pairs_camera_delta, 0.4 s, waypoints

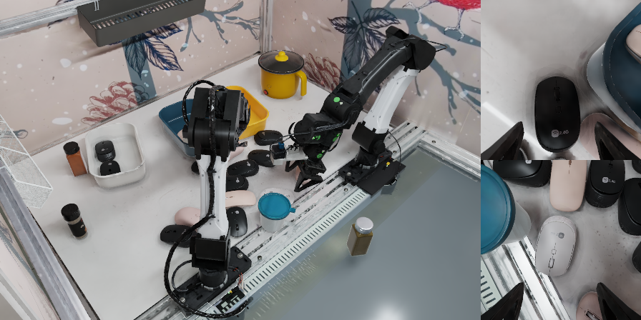R 150 50 1098, -44 72 53, -23 -66 71, 79. L -93 -4 1191, -45 50 74, 17 -76 62, 76. Camera 859, -1 -73 -68

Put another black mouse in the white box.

R: position x=-1 y=+0 z=-1 rotation rx=-0.1 ry=-0.1 rz=+0.1 grip=+1 | L: position x=-20 y=+26 z=+29 rotation rx=-1.8 ry=+0.0 rz=+0.1 grip=-3
